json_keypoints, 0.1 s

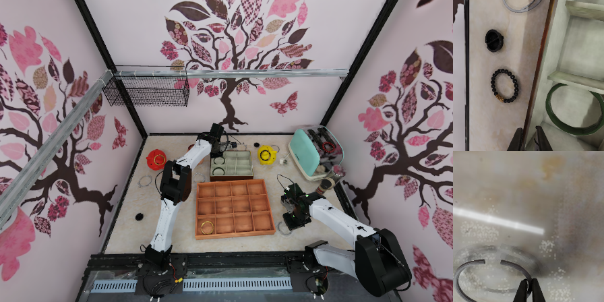R 147 -259 24, -1 -1 -100, 29 -96 1, 6. L 545 85 83, 52 -12 -85, -85 -16 -50, 13. Camera -123 47 883, 64 -1 -77, -1 -100 0
{"right": {"points": [148.0, -257.8, 144.4, 143.4, -246.4, 24.3, 150.9, -271.2, 24.5]}, "left": {"points": [483.3, 99.9, 184.8, 531.3, 82.5, 75.0, 559.4, 87.7, 91.4]}}

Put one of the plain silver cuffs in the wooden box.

{"right": {"points": [156.8, -266.9, 187.3, 155.4, -258.6, 67.2, 159.0, -278.3, 67.4]}, "left": {"points": [450.6, 123.0, 237.7, 492.2, 102.6, 125.8, 519.1, 114.9, 138.2]}}
